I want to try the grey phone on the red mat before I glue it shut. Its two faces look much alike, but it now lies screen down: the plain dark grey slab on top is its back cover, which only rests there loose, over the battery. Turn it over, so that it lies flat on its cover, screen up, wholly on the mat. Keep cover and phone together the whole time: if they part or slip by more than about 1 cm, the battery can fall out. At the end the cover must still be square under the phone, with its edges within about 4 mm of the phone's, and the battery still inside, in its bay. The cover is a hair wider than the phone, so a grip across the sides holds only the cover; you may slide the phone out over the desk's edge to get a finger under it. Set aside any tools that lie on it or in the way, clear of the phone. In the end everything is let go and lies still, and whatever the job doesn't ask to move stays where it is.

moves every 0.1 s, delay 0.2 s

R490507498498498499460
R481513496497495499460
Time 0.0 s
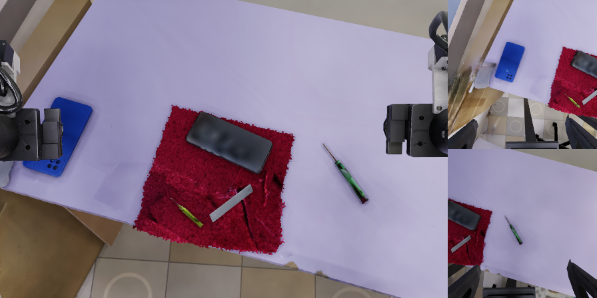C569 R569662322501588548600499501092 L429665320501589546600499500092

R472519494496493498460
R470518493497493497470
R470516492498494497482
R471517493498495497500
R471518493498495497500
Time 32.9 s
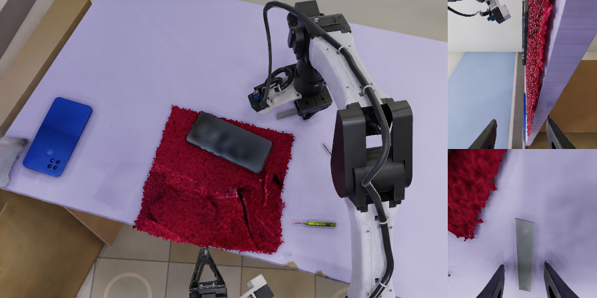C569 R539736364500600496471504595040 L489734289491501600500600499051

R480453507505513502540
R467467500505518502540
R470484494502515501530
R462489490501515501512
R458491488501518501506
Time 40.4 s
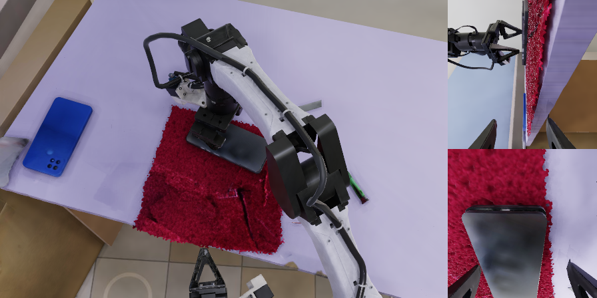C569 R499730351503600493544505589091 L489734289491501600500600499051

R493478499504499505500
R494484498503500504500
R494484498502500504500
R494484498502500504500
R494484498503500504500
R494484499503500504500
R494484498502500504500
R494484498502500504500
R494484498503500504500
R494483498503500504500
R494484498502500504500
R494483498502500504500
R494483498502500504500
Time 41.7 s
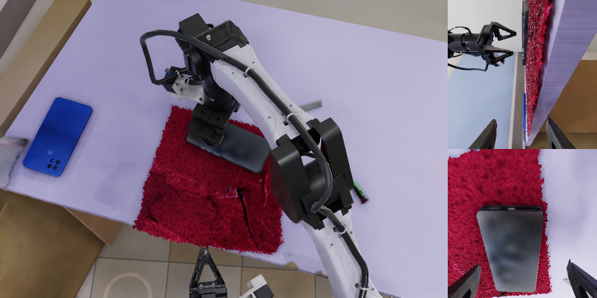C569 R498727351501600496544503590091 L489734289491501600500600499051

R495486498503500504500
R497490497504500503500
R499492494503501502500
R499488495503501502500
R497484497504501502500
R496482499504500503500
R496481500504500503500
R496482500504500503500
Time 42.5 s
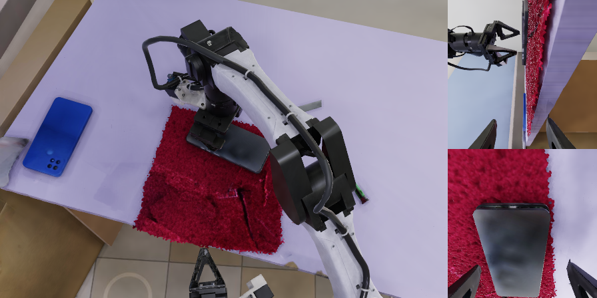C569 R499729350501600495545504589091 L489734289491501600500600499051

R496482500504500503500
R496482500504500503500
R496482500504500503500
R496482500504500503500
R496485500504500502500
R497491499
hold
R501503499
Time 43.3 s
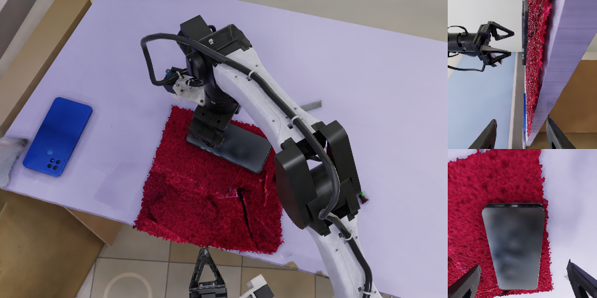C569 R498725350499600499544501590091 L489734289491501600500600499051

R501503500
R501502500
R501502500
R501502500
R501502500
R501502500
R501502500
R501502500
R503511496499500499500
R507527489497500498500
R510532485496500497500
R508520488496500498500
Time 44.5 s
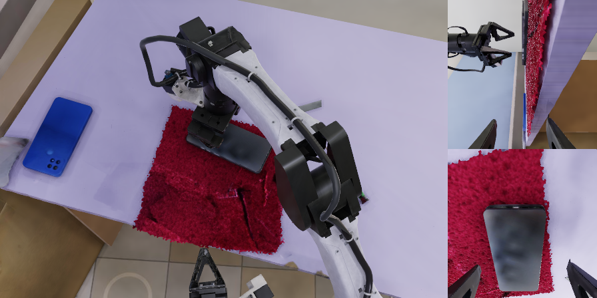C569 R498728349499600499544501590091 L489734289491501600500600499051

R504505495
R500497501
R500497501
R500497501
R500497501
R500497501
R500497501
R500497501
hold
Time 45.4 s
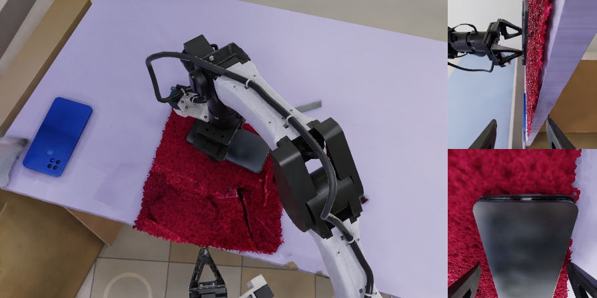C569 R500734346501600495544503590091 L489734289491501600500600499051

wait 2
R502502497
R504506494
R502505491
R500503490
R497501490
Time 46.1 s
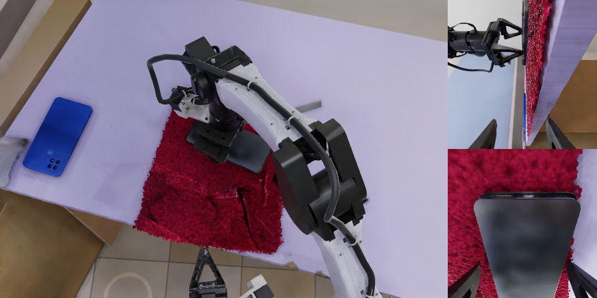C569 R501735344501600496544503590091 L489734289491501600500600499051

R495501489500501500500
R493501484
R492501479500503500500
R490501474499504500500
R490501474499504499500
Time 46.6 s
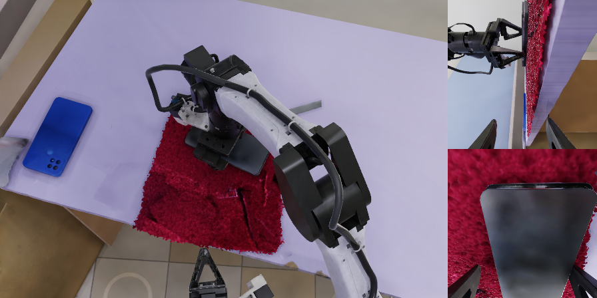C569 R499735340501600497545502589091 L489734289491501600500600499051

R492502481499504500500
R494503484499503500500
R495503485499503500500
R495503484498503499500
R494502485498502499500
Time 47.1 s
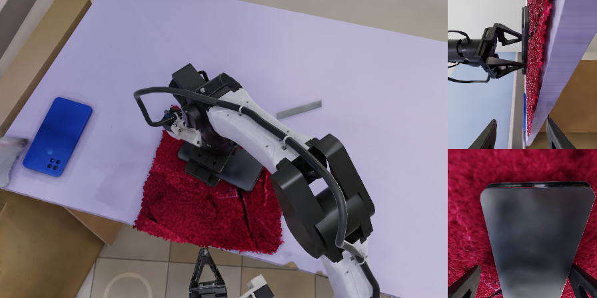C569 R497734333501600498548502588091 L489734289491501600500600499051

R495502490
R497502490
R497502490499502500500
R496502488
R495503488
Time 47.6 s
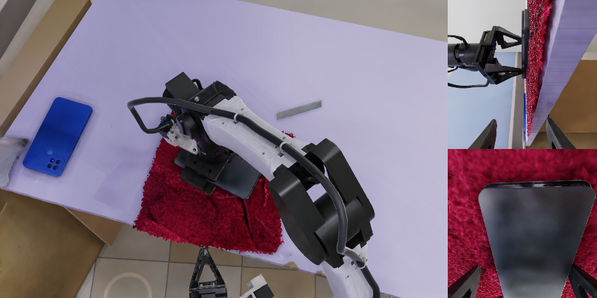C569 R495734330502600497550501587091 L489734289491501600500600499051

R496503491
R497503494
R498503495
R498502496
R498502496
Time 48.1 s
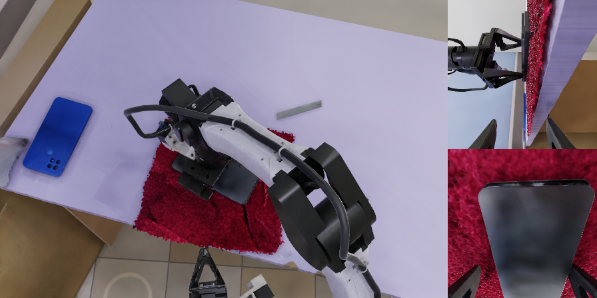C569 R494734328502600498551501586091 L489734289491501600500600499051

R498502496
R498502496
R498503496
R499502496
R499502497
R500502497
R499502497
R500502497
R500502497
R500502497
R499502497
R499502498
R499502498
R499502498
R499502498
R498503494
R496504490499501500500
R495504487
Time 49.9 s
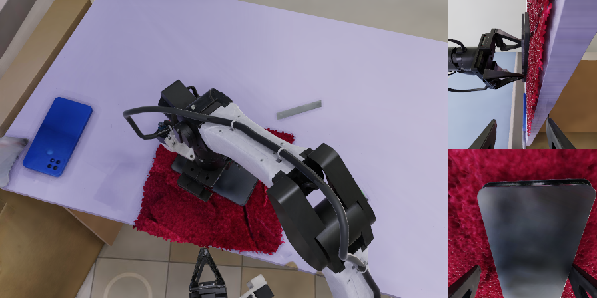C569 R494735327502600497551501586091 L489734289491501600500600499051

R494502486
R492501482499503501500
R491501479499503500500
R489502476499504500500
R489502477499504501500
